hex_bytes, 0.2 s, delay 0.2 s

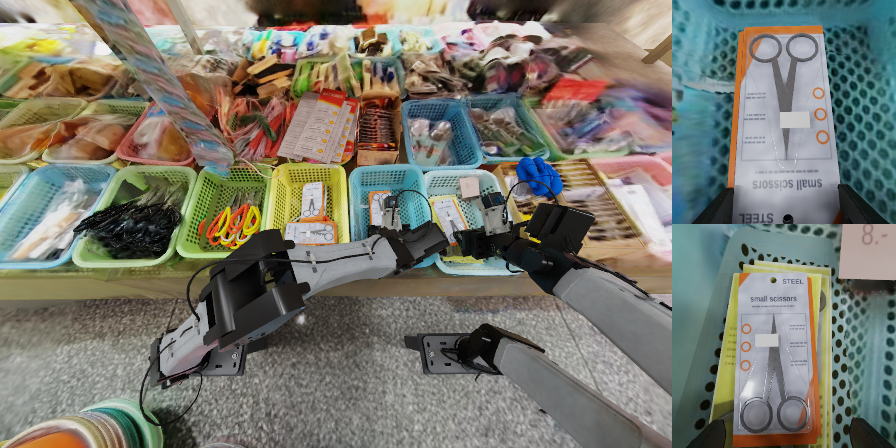R 360 491 229, -4 75 66, 98 -10 17, 75. L 138 529 259, 4 67 74, 100 -6 0, 64. Camera 575, -1 89 46, 100 1 0

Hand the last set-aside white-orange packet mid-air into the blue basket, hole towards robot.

7AD7EA86E8177E87FE2FB80C8047F58008008002E0
